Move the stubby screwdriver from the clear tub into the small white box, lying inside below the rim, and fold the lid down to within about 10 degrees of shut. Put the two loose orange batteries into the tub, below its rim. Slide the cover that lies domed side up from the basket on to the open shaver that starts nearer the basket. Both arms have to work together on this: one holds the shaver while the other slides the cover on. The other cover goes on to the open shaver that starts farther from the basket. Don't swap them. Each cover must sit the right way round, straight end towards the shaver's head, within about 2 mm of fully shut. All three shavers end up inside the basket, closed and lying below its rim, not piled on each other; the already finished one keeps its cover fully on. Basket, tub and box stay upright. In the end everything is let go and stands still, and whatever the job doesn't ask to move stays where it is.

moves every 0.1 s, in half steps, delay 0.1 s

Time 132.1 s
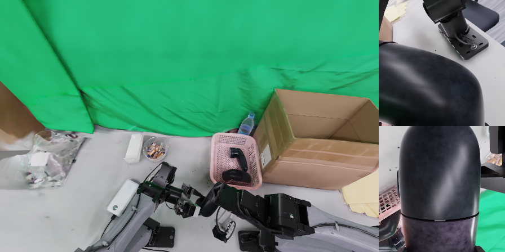C551 R528654298463578550421445527058 L517671292591538482465545418058

R502506500498502498509 L498506496
R515494521508510498500 L495512488492500506490
R520492527512512497500 L493516486491502509490
R520490531514514495500 L493520484491502509490
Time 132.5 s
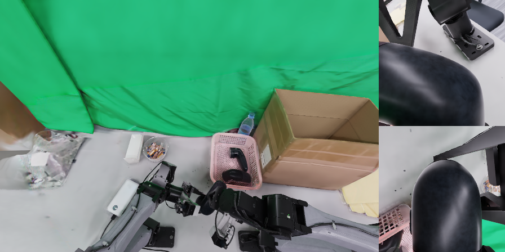C551 R526657293459581541420446527067 L517670293592536483466547419058

R532472524516514495500 L493518484491502509490
R543454515516514495500 L493516486493502508490
R560434526516514495500 L493516486493502508490
R577422543518514493500 L493516486493500508490
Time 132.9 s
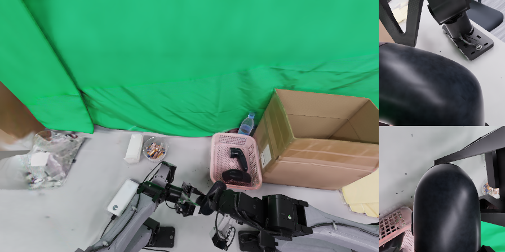C551 R526654292459582540420447527067 L517670293591537483466547419058

R594422558514524497500 L493514486495500508490
R604434560508530500500 L493514488495500508490
R613456545496548506500 L500516504489496519490
R616472533489562513500 L507514524486490531490
